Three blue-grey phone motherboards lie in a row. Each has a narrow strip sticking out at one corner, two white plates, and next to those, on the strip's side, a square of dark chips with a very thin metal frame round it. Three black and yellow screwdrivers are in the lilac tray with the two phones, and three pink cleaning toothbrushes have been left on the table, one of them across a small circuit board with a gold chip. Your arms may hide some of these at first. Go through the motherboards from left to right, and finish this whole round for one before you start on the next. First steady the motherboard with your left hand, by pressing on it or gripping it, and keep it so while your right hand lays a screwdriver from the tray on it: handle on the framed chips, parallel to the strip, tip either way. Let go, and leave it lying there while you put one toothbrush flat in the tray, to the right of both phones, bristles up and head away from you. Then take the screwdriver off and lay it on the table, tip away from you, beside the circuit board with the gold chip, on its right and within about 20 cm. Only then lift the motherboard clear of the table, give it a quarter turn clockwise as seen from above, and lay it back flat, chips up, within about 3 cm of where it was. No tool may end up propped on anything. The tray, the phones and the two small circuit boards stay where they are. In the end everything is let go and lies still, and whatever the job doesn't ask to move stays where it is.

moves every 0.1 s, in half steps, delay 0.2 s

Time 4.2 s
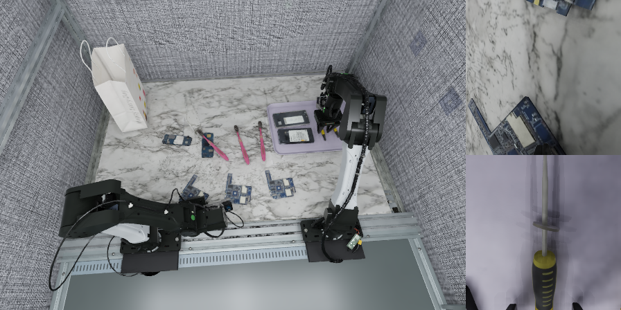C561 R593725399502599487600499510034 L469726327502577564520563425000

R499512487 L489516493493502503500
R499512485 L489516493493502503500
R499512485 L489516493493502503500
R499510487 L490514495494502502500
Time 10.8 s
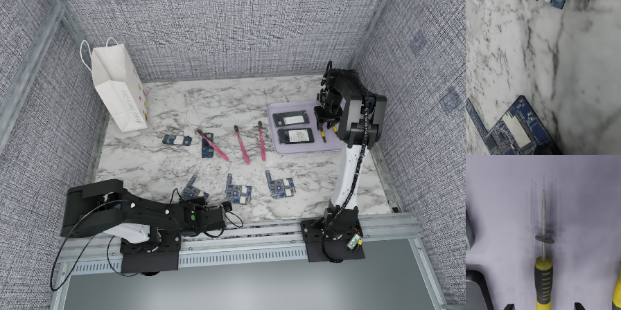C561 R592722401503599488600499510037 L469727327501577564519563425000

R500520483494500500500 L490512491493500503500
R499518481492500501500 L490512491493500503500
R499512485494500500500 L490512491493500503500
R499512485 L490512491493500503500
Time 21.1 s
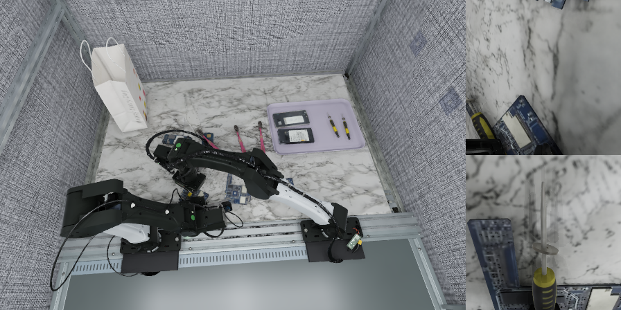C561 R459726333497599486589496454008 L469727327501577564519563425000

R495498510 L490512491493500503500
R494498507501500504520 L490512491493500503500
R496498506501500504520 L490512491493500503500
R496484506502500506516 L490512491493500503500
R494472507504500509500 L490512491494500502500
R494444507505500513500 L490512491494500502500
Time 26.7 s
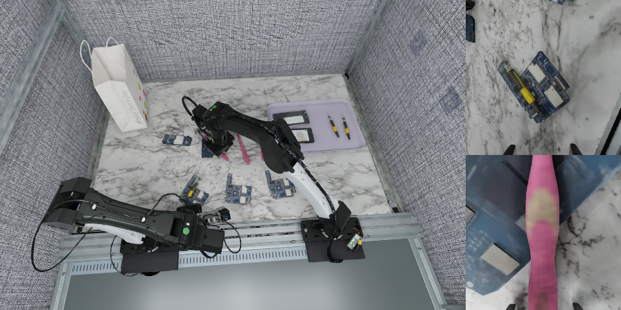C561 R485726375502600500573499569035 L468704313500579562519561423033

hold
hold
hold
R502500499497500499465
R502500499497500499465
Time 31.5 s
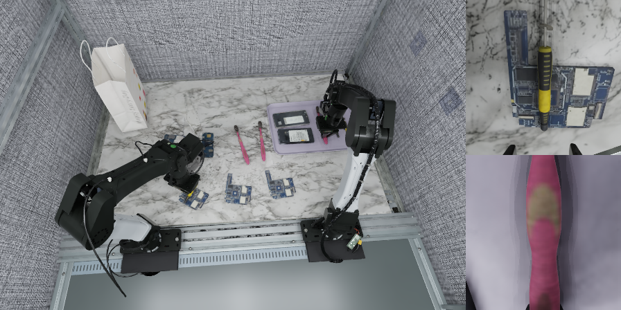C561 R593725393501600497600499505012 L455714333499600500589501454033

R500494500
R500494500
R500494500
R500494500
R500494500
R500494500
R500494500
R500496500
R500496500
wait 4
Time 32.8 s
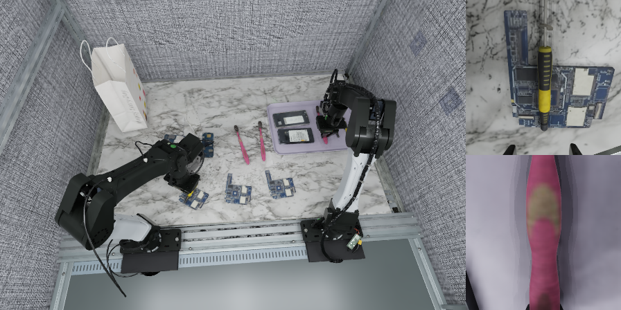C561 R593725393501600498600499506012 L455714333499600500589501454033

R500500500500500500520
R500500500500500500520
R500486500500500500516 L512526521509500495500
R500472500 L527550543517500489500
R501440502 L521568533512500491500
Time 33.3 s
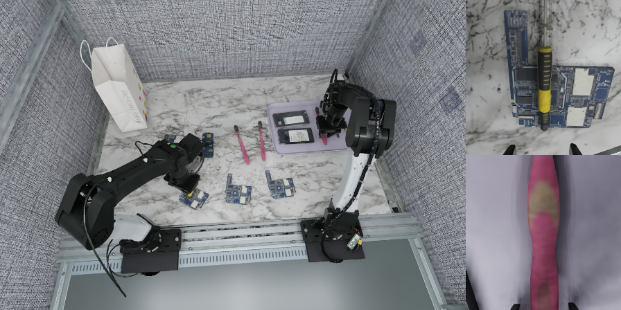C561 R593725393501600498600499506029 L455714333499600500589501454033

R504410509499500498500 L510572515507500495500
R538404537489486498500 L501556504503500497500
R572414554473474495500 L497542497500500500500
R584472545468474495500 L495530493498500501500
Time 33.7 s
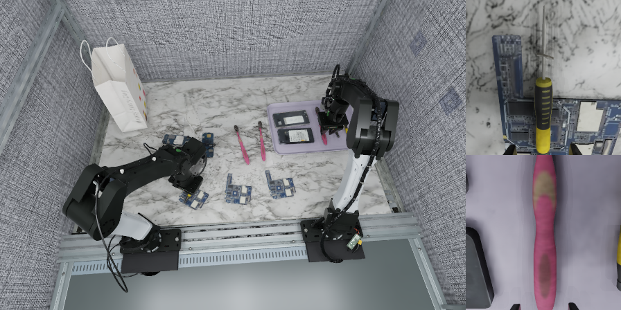C561 R593716394501600498600499506030 L457724336500600502589501455033

R576542508460478496500 L494524489496500501500
R540564464458484501500 L494518489
R518546468470488501500 L495512491
R507522480485492499500 L496508495
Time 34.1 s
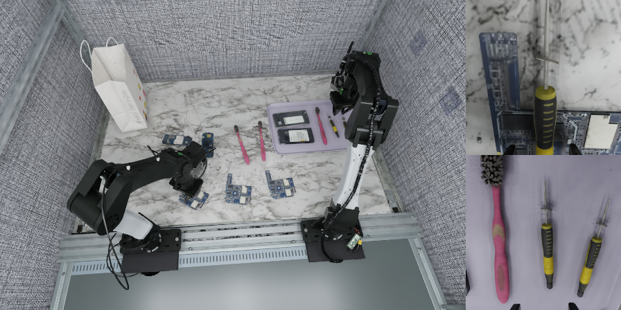C561 R604707407504600494599497515030 L456728335499600501589501455033

R507514491490496497500 L496508495
R509514495492498497500 L496508495
R509514496492498497500 L495508493
R508516499495498498500 L498506494
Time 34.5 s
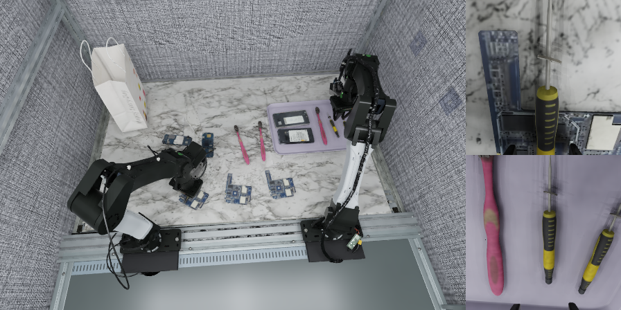C561 R605709404503599487598500519030 L456728335499600501589501455033

R506518498 L499504496
R503516497
R501510497
R501506497
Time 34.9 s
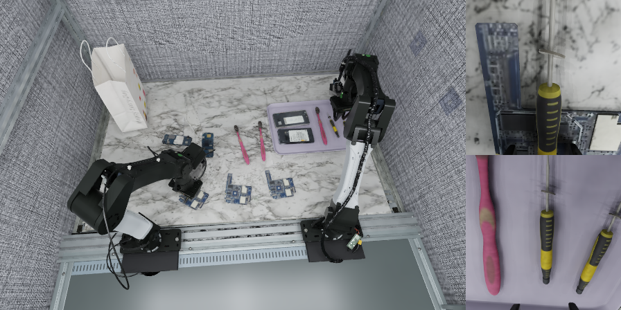C561 R605710404504599486598499520030 L455729334499600500589501455033

R501504497
R499504498
hold
hold
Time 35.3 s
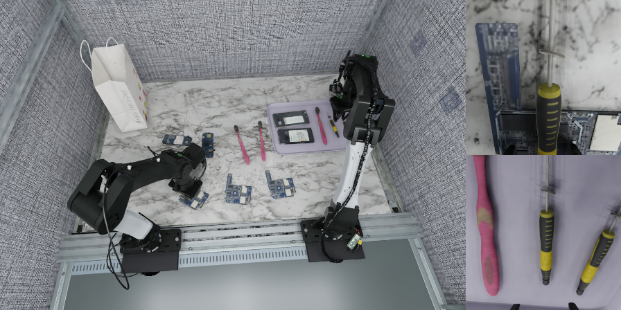C561 R605711404504599485598499520030 L455729334499600500589501455033

hold
hold
hold
hold
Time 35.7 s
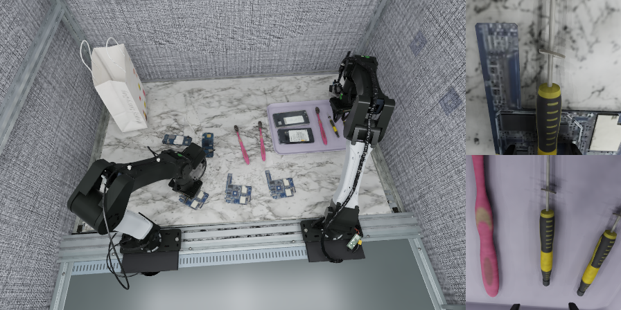C561 R605711404504599485598500520030 L455729334499600500589501455033

hold
L499500498500502500467
L499500498500502500467
L499502498500502500486
L499500498500502500492
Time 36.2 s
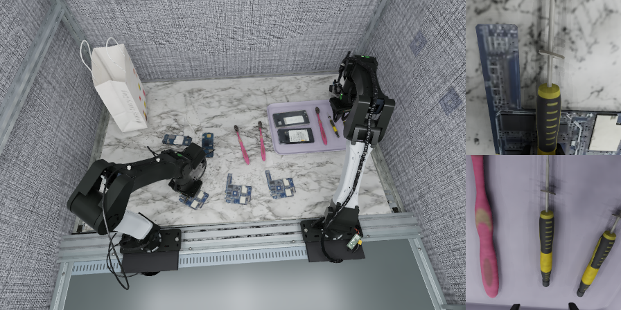C561 R605711404504599485598499520030 L455729334499600501589501455011

L499500498500502500492
L499500498498502501492
L499488498
L499474498
L501446502500500500492
L504416505
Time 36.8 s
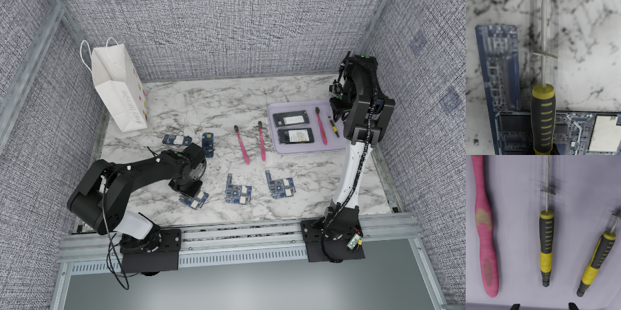C561 R605711404504599485598499520030 L455729334499600500589501455008

L534410556504486499492
L557420594504474499492
L574454622501462502492
L577478629499454503492
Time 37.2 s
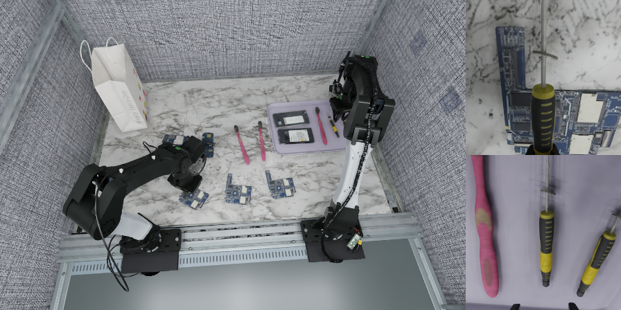C561 R605711404504599485598499520030 L458720338499600500590501456008

L573486624495444504492
L572484620496436506492
L572484622498434505492
L572486622498436505492
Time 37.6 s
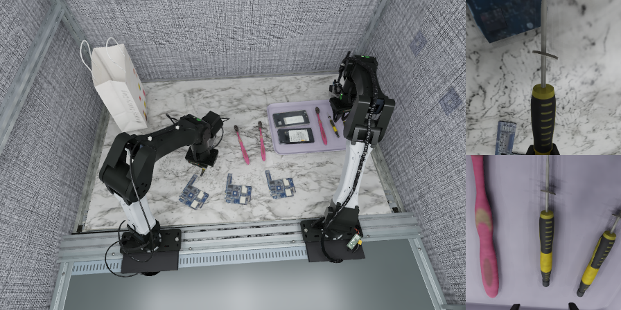C561 R605711404504599485598499520030 L471718359498600499597501475009

L565508608502454499492
L555528593507470495492
L527538549506484498492
L516538530506492498492
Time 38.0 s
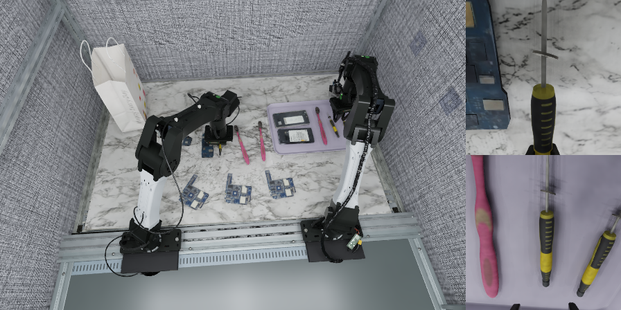C561 R605711404504599485598499520030 L483719379499600500600501499009

L509524518506496498492
L504520511504496499492
L499518503501496502492
L497516499499496503492
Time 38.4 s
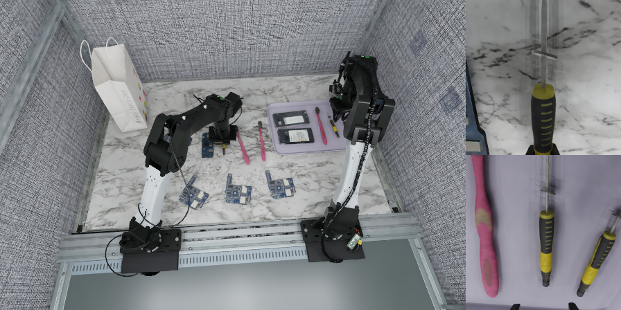C561 R605711404504599485598499520030 L485726383500600500600500504009

L498510501
L499504503
L502502506
L500502504
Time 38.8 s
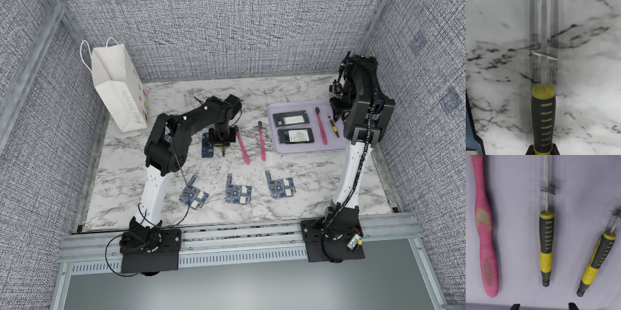C561 R605711404504599485598499520030 L485728382499600499600501504009

L501502504
L500502504
L501502504
L501500504
L502496506
L502494506
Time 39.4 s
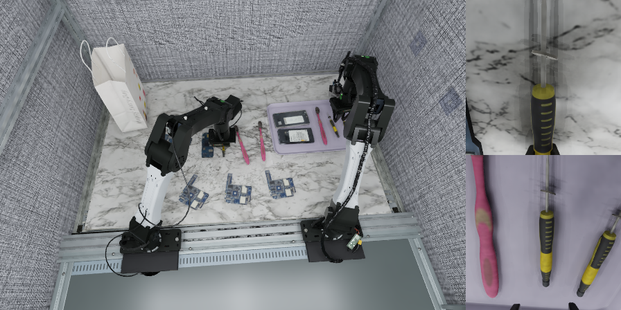C561 R605711404504599485598499520030 L485729382499600498600501505009

L502494506
L502494506
L501494504
L499496503
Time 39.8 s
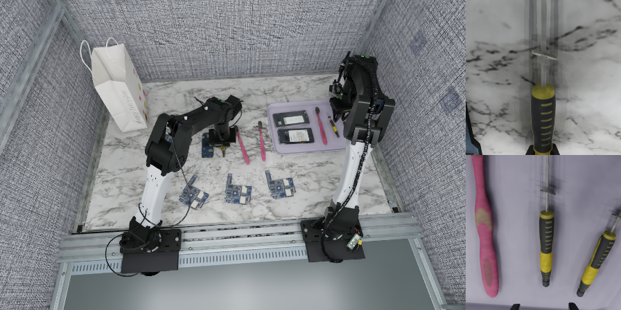C561 R605711404504599485598499520030 L485729382499600499600501506008

hold
hold
L500498500500500500519
L500498500498500501519
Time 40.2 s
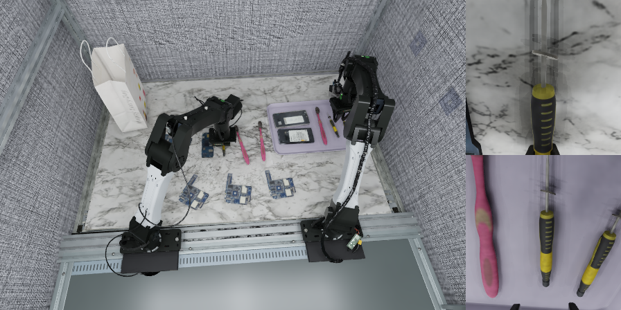C561 R605711404504599485598499520030 L485729383499600499600501506009

L500484500498500501515
L499472498
L495444493
L494420489498498501500
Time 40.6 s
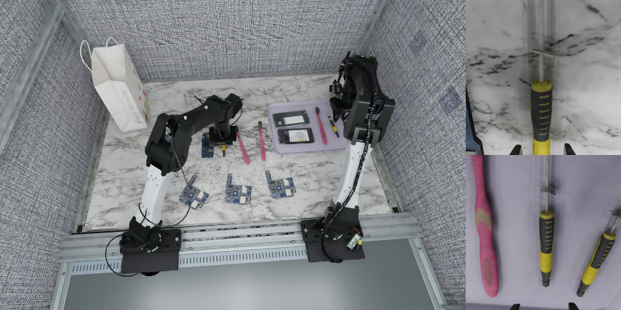C561 R605711404504599485598499520030 L485727384499600500600501506026

L471412447500470500500
L447412405500444500500
L423430360500418500540
L424446356506404498540
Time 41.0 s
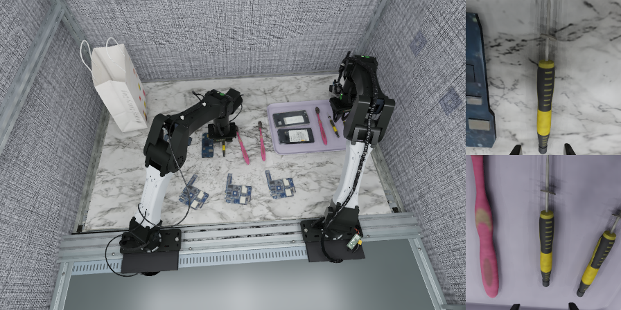C561 R605711404504599485598499520030 L483720380498600498599502512026

L426470357507396497540
L430486362509392496527
L436496366509398496517
L437504368509402496500
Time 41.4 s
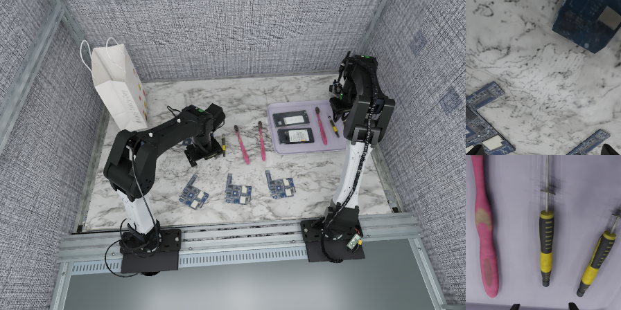C561 R605711404504599485598499520030 L467712354497600495584505554081

L449516395507426497500
L461526421506448498500
L482522458503470497500
L495516481501484497500
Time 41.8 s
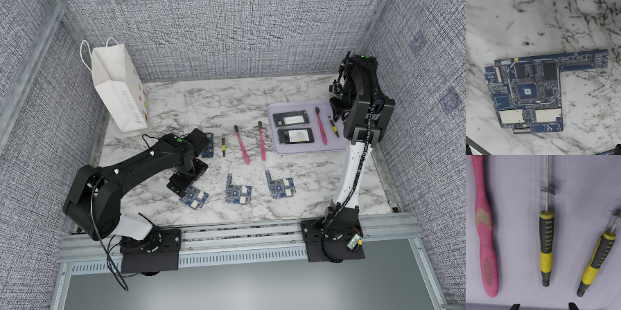C561 R605711404504599485598499520030 L456713333499600497554503584091

L502506493501492497500
L502504495
L501504491
L501504491
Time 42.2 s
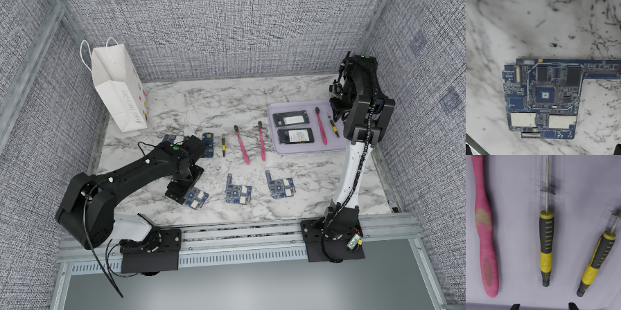C561 R605711404504599485598499520030 L455715330499600498546502589091

L501504491
L499504492
L500500496
hold
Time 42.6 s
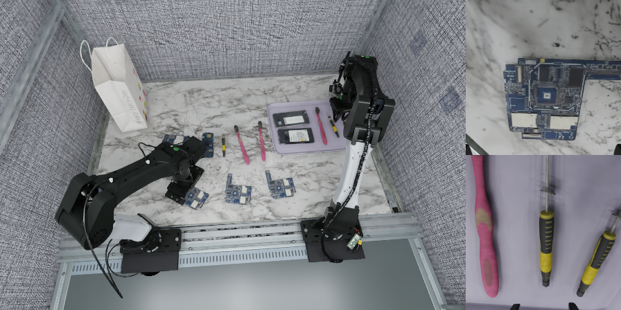C561 R605711404504599485598499520030 L455715329499600498545502589091

hold
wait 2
L513524512509500495500
L523548528515500488500
L519562521512500491500
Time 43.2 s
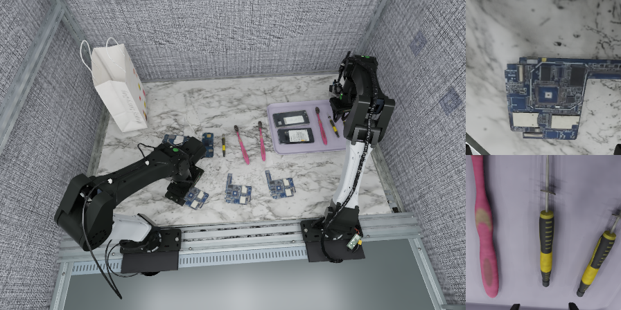C561 R605711404504599485598499520030 L455715329500600499546501589091

L512560515507500495500
L505550509502500499500
L501542502499500503500
L498532501
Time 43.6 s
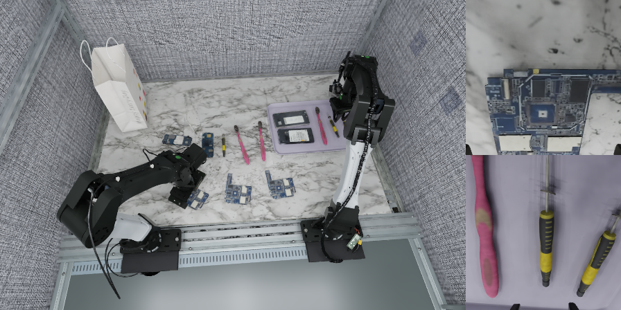C561 R605711404504599485598499520030 L456723330502600502546498589091

L497526497497500503500
L494520496
L493518494495500504500
L493514494495500504500
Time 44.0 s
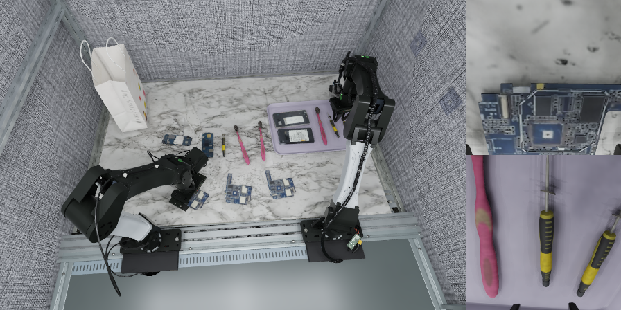C561 R605711404504599485598499520030 L456728329501600501546499589091

L494510496
L497508497
L497508497
L497508497
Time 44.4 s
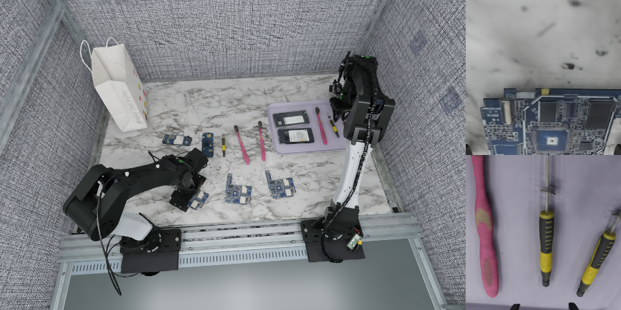C561 R605711404504599485598499520030 L455729328501600500546500589091

L497508497
L497506499
L497504499
L497504499
L497504499498500501472
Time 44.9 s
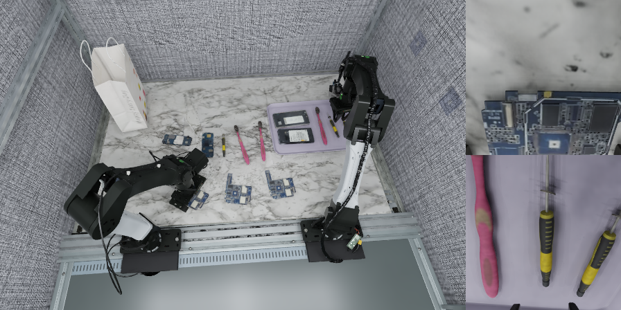C561 R605711404504599485598499520030 L455730328500600499546501589091

L497504499498500501472
L499502503500500500484
L501502502500500500490
L501502502500500500490
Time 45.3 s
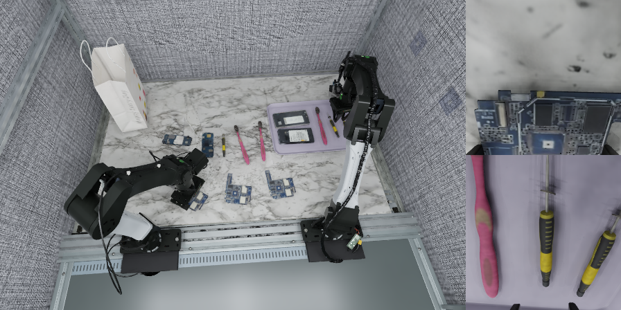C561 R605711404504599485598499520030 L455730328500600499546501589074

L500502500500500500490
L501490502
L500476500
L499448503500510500490
L500420504500518500490
L499424513502554499490
L493446515502586499490
L485472512499612503490
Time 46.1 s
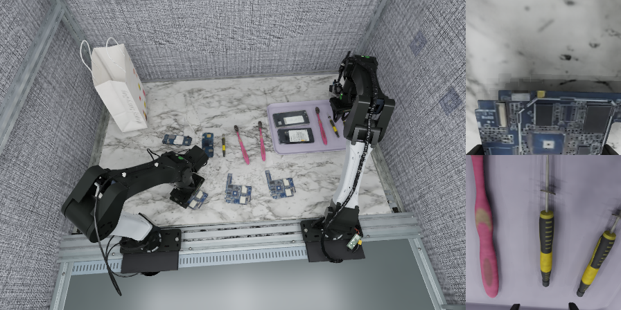C561 R605711404504599485598499520030 L456724329500600499550501586074

L484480515499626503490
L494480524501646502490
L500482528502662499490
L504482533504666499490
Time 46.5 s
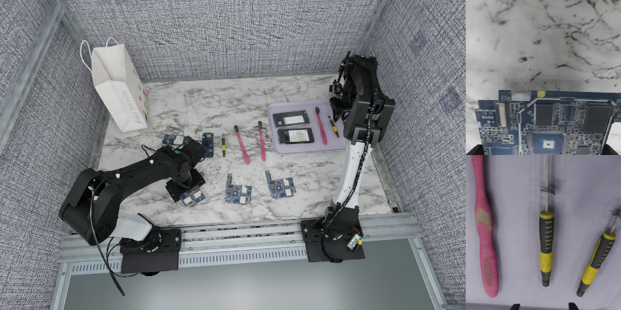C561 R605711404504599485598499520030 L454721332499600498585502552074

L507482536506666498490
L512496538509630496490
L515508539511594496490
L510524532511550496490
